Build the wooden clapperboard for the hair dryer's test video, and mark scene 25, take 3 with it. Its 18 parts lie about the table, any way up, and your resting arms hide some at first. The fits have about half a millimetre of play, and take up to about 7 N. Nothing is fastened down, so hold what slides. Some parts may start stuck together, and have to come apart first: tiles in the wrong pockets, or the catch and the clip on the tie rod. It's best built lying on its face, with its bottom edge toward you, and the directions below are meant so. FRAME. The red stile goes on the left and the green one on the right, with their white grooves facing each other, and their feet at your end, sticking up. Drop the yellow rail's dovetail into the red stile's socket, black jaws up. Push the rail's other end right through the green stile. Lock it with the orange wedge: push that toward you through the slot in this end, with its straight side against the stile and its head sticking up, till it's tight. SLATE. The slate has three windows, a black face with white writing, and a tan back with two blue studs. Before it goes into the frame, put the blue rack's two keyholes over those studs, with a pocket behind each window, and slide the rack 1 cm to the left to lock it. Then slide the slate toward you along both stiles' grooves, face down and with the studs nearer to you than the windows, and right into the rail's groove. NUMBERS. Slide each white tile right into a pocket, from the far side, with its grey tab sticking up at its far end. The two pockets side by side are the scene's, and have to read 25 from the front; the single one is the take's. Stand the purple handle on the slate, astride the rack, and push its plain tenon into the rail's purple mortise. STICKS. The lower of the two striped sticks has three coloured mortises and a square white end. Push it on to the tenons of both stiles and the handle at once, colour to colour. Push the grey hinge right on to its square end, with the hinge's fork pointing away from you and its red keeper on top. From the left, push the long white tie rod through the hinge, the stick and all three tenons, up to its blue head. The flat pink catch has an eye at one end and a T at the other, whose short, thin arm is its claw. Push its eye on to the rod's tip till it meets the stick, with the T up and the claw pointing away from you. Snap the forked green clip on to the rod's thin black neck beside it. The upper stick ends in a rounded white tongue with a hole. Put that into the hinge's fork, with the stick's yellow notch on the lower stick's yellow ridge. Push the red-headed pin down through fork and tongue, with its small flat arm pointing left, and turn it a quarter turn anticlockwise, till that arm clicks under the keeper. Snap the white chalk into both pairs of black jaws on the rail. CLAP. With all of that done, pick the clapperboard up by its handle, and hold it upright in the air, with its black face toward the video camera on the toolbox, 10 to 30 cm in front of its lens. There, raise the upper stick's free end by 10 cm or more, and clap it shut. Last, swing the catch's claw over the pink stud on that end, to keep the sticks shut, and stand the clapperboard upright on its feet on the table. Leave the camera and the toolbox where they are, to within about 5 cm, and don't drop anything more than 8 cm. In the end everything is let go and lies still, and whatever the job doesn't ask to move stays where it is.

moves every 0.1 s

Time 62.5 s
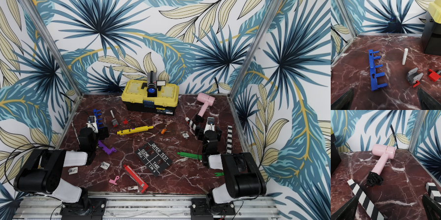C552 R568696371523528593597493478090 L407700374486535593599505513091

R498491495492498500460 L501489495493501500460
R497481490485496500460 L501478490486502500460
R495469487479495501478 L502465488481503500478
R495468485475494501500 L502462486478504499500
R495486478467494501500 L501479479471504499500
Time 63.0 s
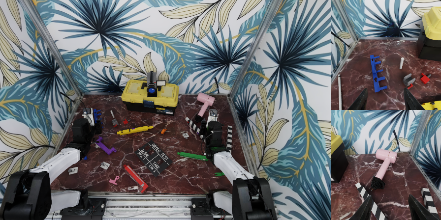C552 R567680371518538591598492484050 L408684373488543589599506511051

R496502471462494501500 L501493472465504499500
R495503467461495502500 L501494469464505498500
R496496466463495503500 L502487467466505498500
R496489466465496504500 L502483467468504497500
R496490466465496505500 L503484467467504497500
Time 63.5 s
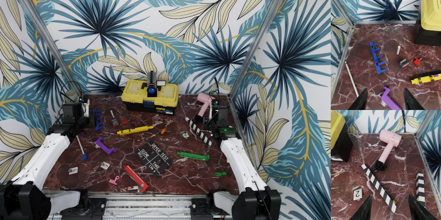C552 R565671365511568572599492492050 L409672368493570571600506504051

R495492464464496506500 L502486466466504496500
R495490462464497506500 L501485464467504496500
R495487461465498507500 L502482463468503495500
R494485460466498507500 L503480462468503494500
R496494464473499506500 L503489468475502496500
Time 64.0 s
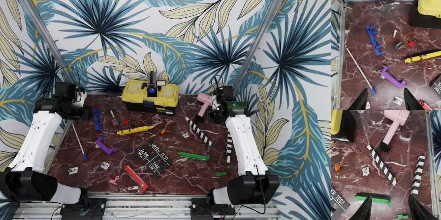C552 R564661360504589546600497497050 L409660363498588547600502500051

R497502469480499504500 L502500471482502497500
R498508473486499502500 L502508475487502498500
R499505482492499501500 L501506484492501499500
R499501490496500501500 L500502491495501499500
R499500493 L499501495497501499500
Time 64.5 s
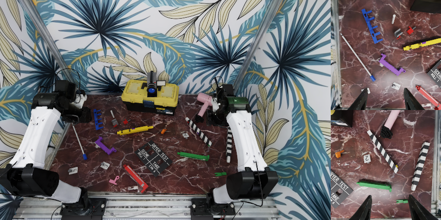C552 R563662353501594534600500498050 L409661356500594535600501499051

R500499495 L499500497
R500498498
R500497500
R500497501
hold
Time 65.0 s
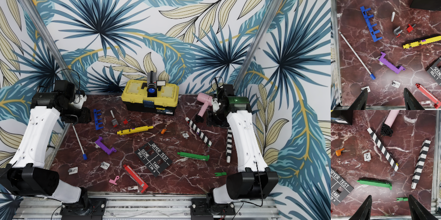C552 R563662352501594533600500498050 L409661356501594534600500498051

hold
hold
R489508498497500500500 L513507498498500500500
R478516495495500501500 L525515495495500499500
R471522493493500502500 L532522492493499499500
R468529491490500501500 L536528490491498499500
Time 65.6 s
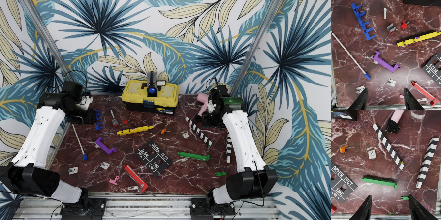C552 R557665351498595530600502500050 L417664354503595530600498495051

R468530492490502501500 L534530490490496499500
R470530493491503500500 L532529492491495500500
R470531492491503499500 L532529491492495501500
R472530493492504498500 L531528491492495502500
R473528494492503497500 L529526492493495502500
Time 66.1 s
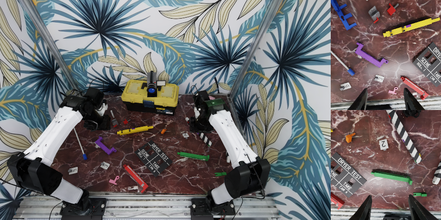C552 R543674348496598519600504501050 L432673350505598519600496494051

R483522496494503497500 L519521495495494503500
R487520497495503497500 L515519495496494503500
R489518496496503496500 L512517495497495503500
R488518495496502496500 L513516495497496503500
R489518495496502496500 L511516495497497504500
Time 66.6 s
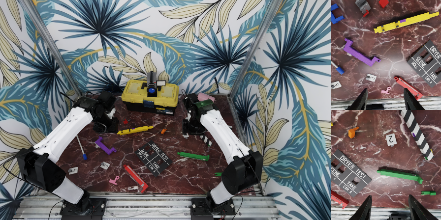C552 R536678346496599514600504499050 L439678349504599514600497496051

R493516496496502496500 L509514495497497504500
R495515497497502496500 L506513495497497504500
R495514497497501496500 L505512495497497504500
R495514496497501496500 L504512495497497503500
R495514496497501496500 L505512495497498503500
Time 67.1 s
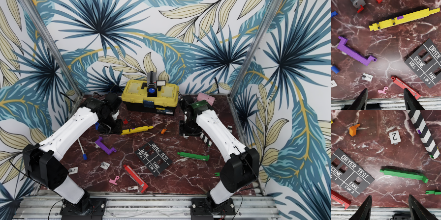C552 R533680346497599512600504498050 L443681348503599512600498497051

R497514496497501495500 L504511496498498503500
R499512496497501495500 L502510496498498503500
R501511497498500496500 L500508496499498503500
R503510497498500496500 L499507496499498503500
R503509497498500496500 L498507496499498503500
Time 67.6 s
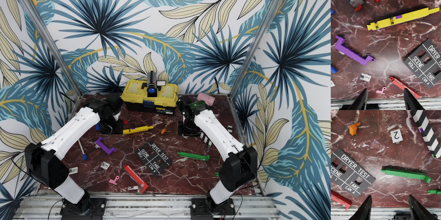C552 R532681346497599511600503498050 L444682348503599511600498498051

R503509497498500496500 L498507496499499503500
R503509497498500496500 L498506497499499503500
R502508498498500497500 L498503498
R501505499
R501502500
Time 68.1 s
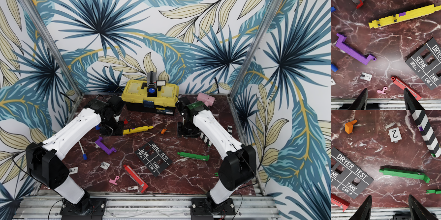C552 R532683346500600510600500498050 L444683347500599510600500499051

hold
hold
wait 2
L492507501499493499505
L483514501498485499505
L476519502497479498500
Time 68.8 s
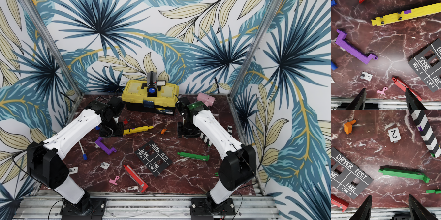C552 R532684346500600510600500498050 L441687347498600508600502506055

L473518504498476498500
L475516505500475497500
L477515505500475496500
L477515504500475496500
L477515505501474496500
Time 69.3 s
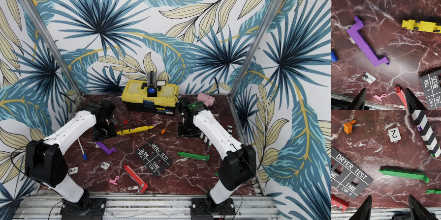C552 R532684346500600510600500498050 L429696348496600503593503536055

L478516504500474496500
L479516504500474496500
L479516505500474496500
L479519504499475496500
L478523504498475496500
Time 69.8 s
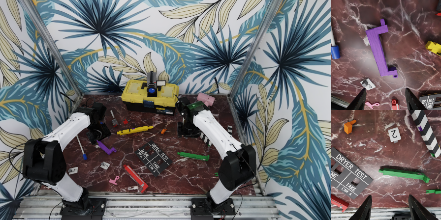C552 R532684346500600510600500498050 L420703348497600501577501564056

L480525503498476497500
L486519503499482497500
L493517503500488497500
L498516503501493497500
L499518502500495498500
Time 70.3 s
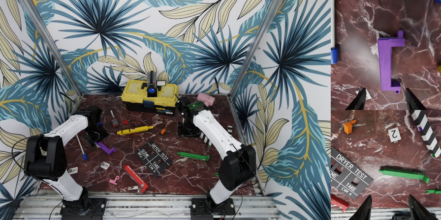C552 R532684346500600510600500498050 L415711349498600500564501577056

L500514501499497498500
L499511502500497498500
L499509502
L499510500
L500510500
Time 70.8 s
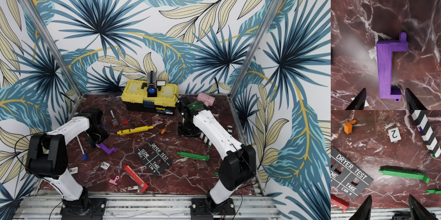C552 R532684346500600510600500498050 L415715350498600501563501578056

L500511500
L500510499
L500507499
L500504499
L500502500
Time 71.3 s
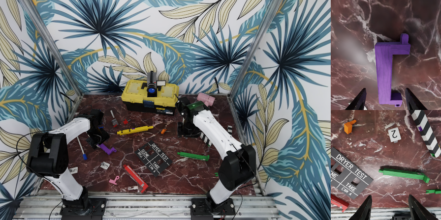C552 R532684346500600510600500498050 L415717350499600501563500578056

L500502499
L500502498
L500502498
hold
hold
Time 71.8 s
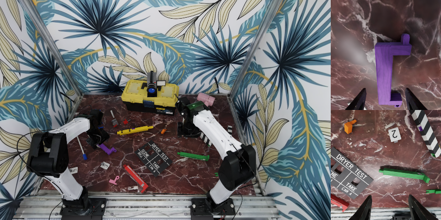C552 R532684346500600509600500498050 L415718350500600500562500579056

hold
hold
L499505499
L498509499
L498512499
L499509501
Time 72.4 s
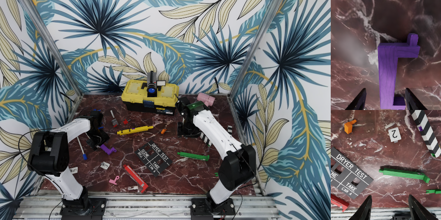C552 R532684345500600509600500498050 L414720349500600498561501579056

L500507503
L500506505501501500500
L500508504
L499509503
L499507503
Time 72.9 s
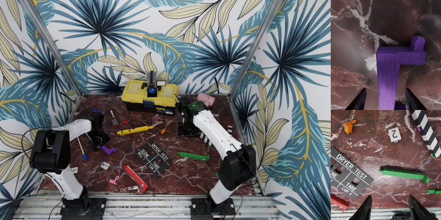C552 R532684345500600509600500498050 L414724349500600497561502579056

L500504503
L500502503
L500501503
L500500502
L500500502501502500460
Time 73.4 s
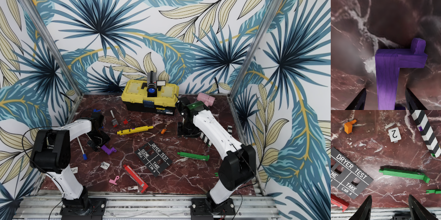C552 R532684345500600509600500498050 L414724349500600498561501579047

L500500501500502500460
L500500501500501500475
L500500501500501500490
L500500501500501500490
L500500501500501500490
